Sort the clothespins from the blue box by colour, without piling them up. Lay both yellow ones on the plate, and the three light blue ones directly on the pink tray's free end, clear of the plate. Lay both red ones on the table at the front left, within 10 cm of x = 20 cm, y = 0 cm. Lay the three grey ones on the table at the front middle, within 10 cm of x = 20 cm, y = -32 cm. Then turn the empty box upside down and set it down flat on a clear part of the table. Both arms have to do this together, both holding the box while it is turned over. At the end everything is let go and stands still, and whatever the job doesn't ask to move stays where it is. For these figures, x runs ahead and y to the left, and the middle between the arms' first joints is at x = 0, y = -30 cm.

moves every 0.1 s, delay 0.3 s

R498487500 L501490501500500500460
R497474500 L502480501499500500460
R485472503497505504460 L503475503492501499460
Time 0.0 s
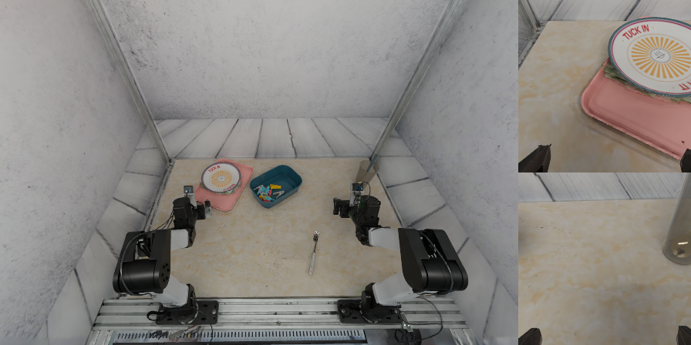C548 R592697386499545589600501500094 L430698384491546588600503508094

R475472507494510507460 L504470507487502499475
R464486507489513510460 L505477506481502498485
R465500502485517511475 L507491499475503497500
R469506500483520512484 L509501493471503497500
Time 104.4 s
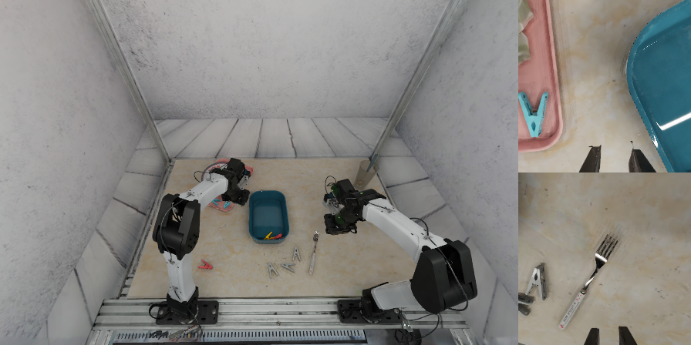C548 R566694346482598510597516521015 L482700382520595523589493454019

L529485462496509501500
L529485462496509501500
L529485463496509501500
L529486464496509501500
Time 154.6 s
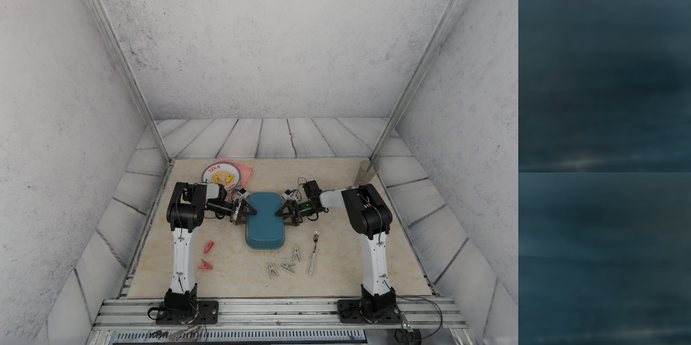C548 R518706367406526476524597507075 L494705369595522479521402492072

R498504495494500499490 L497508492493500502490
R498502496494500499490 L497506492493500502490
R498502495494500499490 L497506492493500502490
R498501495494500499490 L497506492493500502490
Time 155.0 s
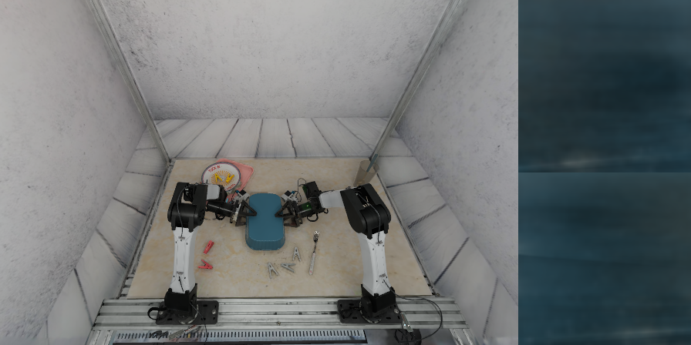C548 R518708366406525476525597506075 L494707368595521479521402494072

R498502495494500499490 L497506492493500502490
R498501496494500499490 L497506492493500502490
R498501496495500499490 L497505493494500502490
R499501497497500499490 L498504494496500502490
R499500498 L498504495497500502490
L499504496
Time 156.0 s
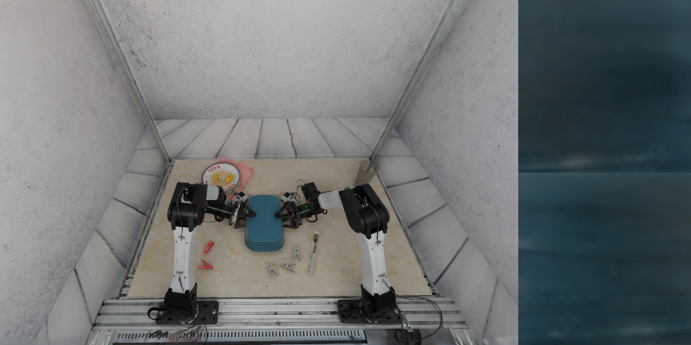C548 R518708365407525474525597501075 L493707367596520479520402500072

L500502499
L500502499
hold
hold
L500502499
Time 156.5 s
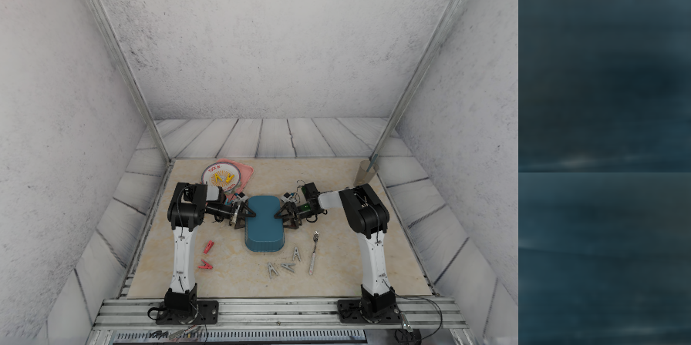C548 R518708365407525474525597501075 L493708367596520479520402500072

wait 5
L499501499501501502514
R500498501 L499501499501501502513
R500498501 L500500499501501500510
R500495501502499503490 L501496503499497494500
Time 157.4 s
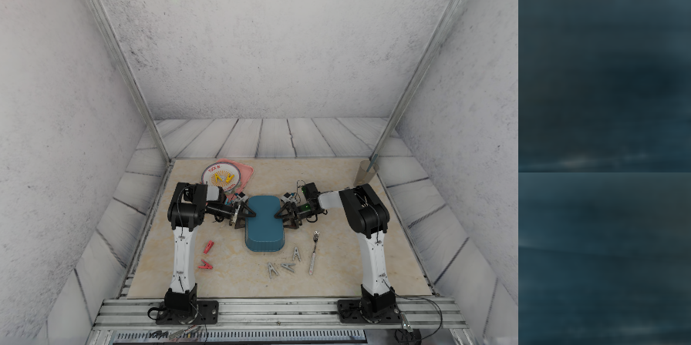C548 R518709365407526475527596500075 L493709366594524477524403499078

R500494501502499504490 L502492505496495490500
R499494501502499504490 L502492505497495490500
R499494501502499504490 L491491504497495494500
R499495501502499504490 L479490504497496498500
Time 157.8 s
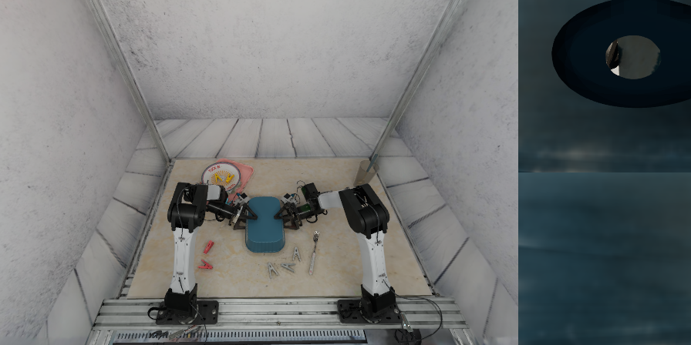C548 R518710365407527475529596499075 L493710365592530474530405495083

R499495501502499503490 L471485504497496504500
R499495500502499503490 L468479505499496507500
R499497500502499501490 L473471505502498511500
R499498500501499498490 L476462506505500514500
R499500501501500496490 L479455509507499514500
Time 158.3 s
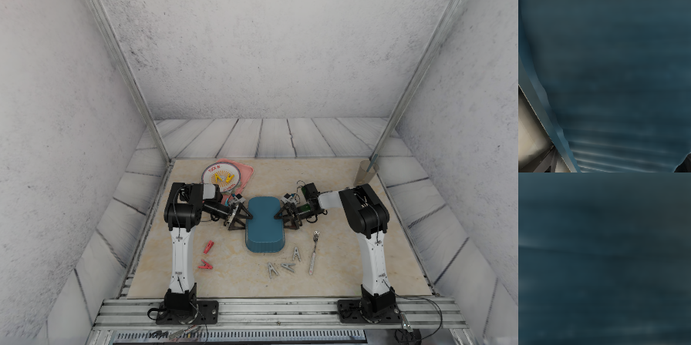C548 R518710365407527475528596500075 L484710364590536474538408504083

R500502501500500494490 L483448511507498512500
R500504500500500493490 L492453510506497505500
R500503499500500493490 L500461509505496498500
R500503499500500495490 L506469507504496493500
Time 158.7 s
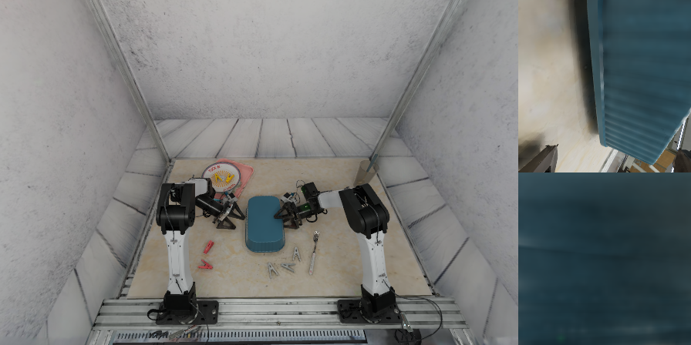C548 R518709365408529475529596501075 L476706364579555472557418501083

R500502498499500496490 L508471508504496491500
R499497498499500496514 L510470510506496489500
R498494498500500496506 L510470511506496489500
R499494499500500492506 L511471512507495489500
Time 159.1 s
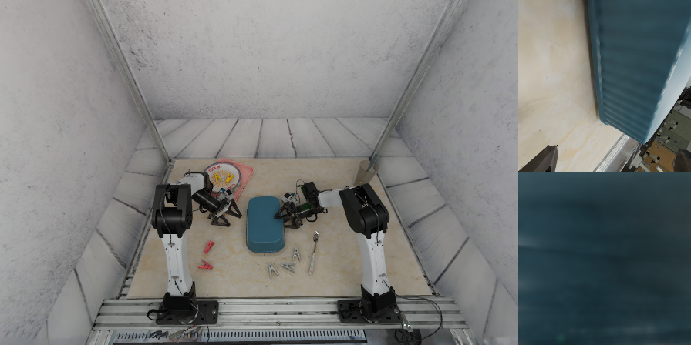C548 R518710366409532475533594501075 L473704363574561470564423501083

R501500499500500488500 L511474511506496489500
R504505499499501484500 L510480508504496490500
R506508497498501481500 L509489506501497491500
R509509496498501480500 L507494503500498493500
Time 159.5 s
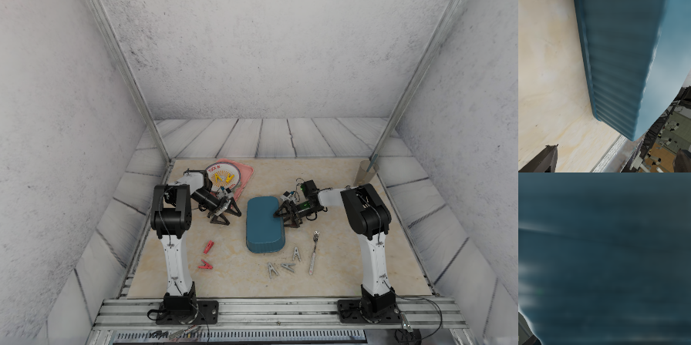C548 R518707366410536475537593503082 L474699365576560474562421499083

R512510497498501480500 L505497502500499495500
R515508497498501485512 L503499501
R517506496498501489512
R520505496498501492507 L500503500
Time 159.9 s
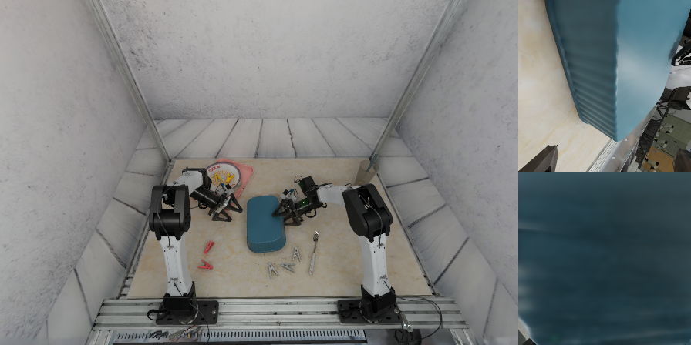C548 R518707366415547475548588503082 L475696366580556477557418499083

R522505497498501494500 L500503499
R525504499498501495500 L499503499
R526504498498501495500 L499503499
R523495497498500495500 L499503499
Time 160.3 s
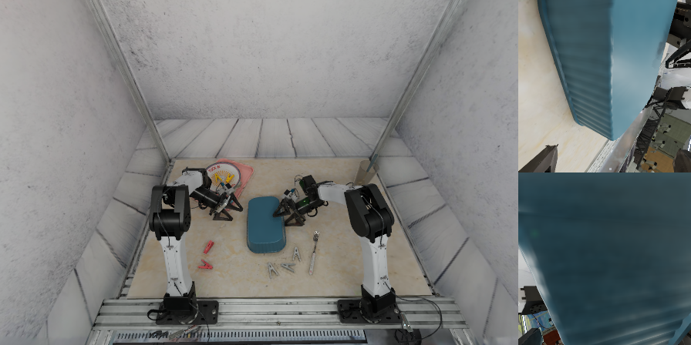C548 R522707366418552475553585503094 L476696366581554477556417499083

R519487496499499495500 L499503499
R515482496499499496500 L499503499
R512488495498500496500 L499503499
R512493494497500495500 L499503499
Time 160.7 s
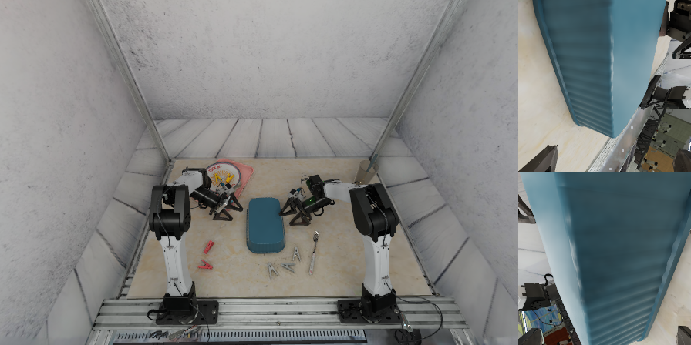C548 R527705367418552475553585503094 L476696366581554477556417498083

R512496494495500495500 L499503500
R511496495496500495500 L500503500
R511496496497501495500 L500502500
R511497495497501495500
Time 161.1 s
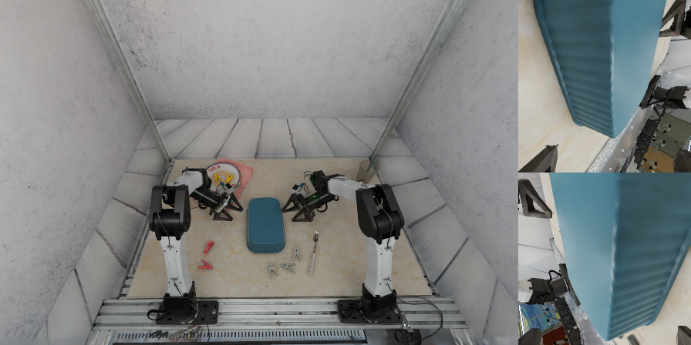C548 R529699366418552475552585505094 L476696366581554477556417499083

R510497496497501495500
R510498497496500495500
R509499497497500495500
R509502496497500495500
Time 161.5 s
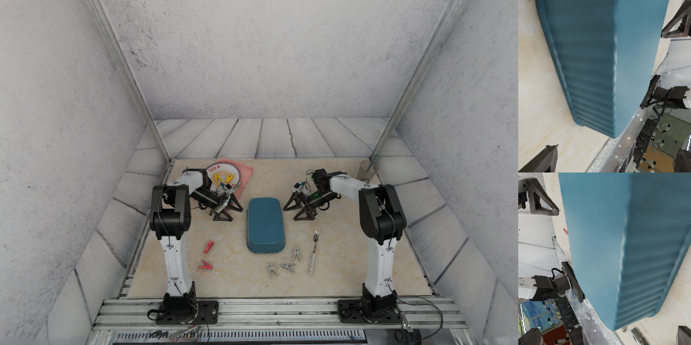C548 R531695366418552476552585505094 L476697366581554477556417499083

R508506495496501495500
R507507495496501495500
R507507496496501495500
R507507496496501495500
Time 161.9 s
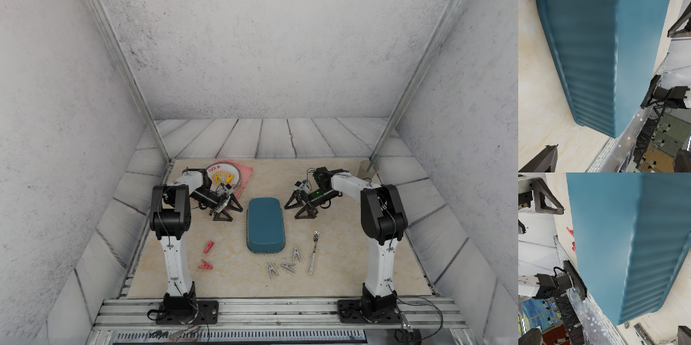C548 R531694366418552475552585505094 L476697366580554476556417499083

R507507496496501495500
R506506497497501496500
R504505497498500497500
R502504498
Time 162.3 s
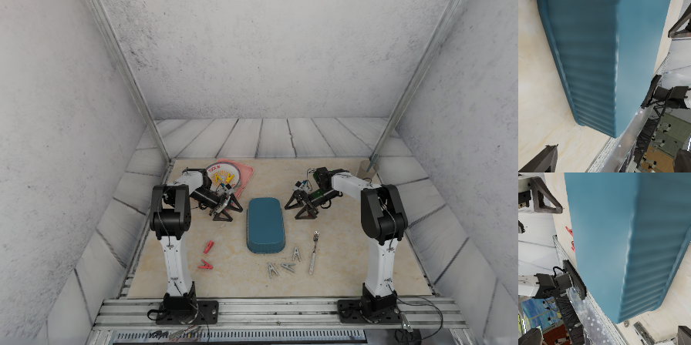C548 R532694366419553475554584504094 L476697366580555476556417499083

R501503498
R500502499
hold
hold
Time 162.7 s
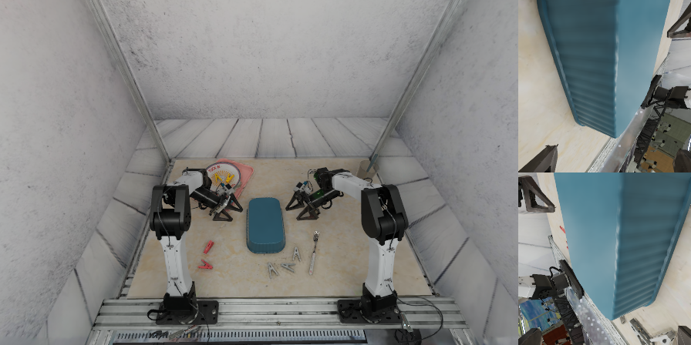C548 R533695366420555475556583503094 L476697366580555476556417499083

hold
hold
hold
hold
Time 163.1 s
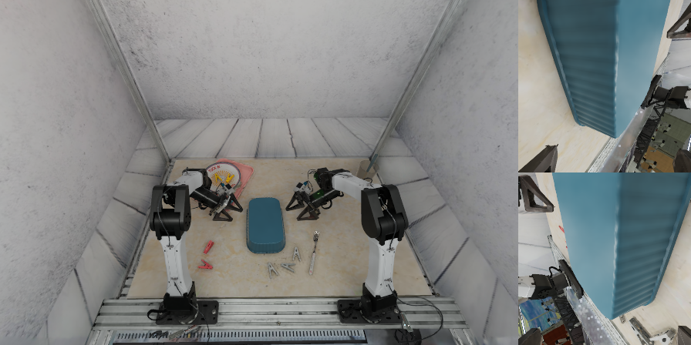C548 R533695366420555474556583503094 L476697366580555476556417499083

hold
hold
hold
hold
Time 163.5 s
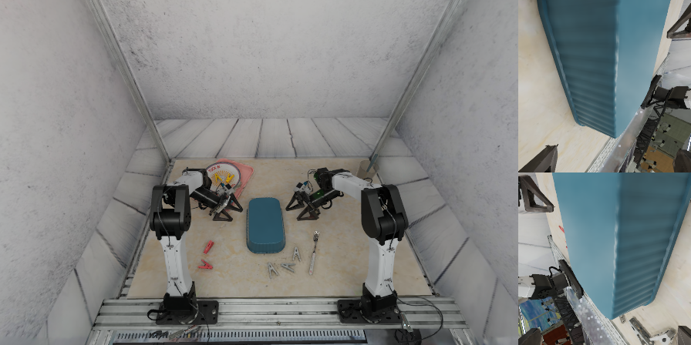C548 R533695366420555474556583503094 L476697366580555476556417499083

hold
hold
hold
hold
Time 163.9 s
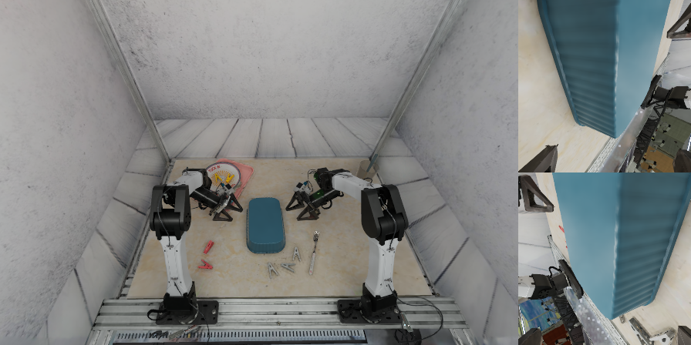C548 R533695366420555474556583503094 L476697366580555476556417499083

done
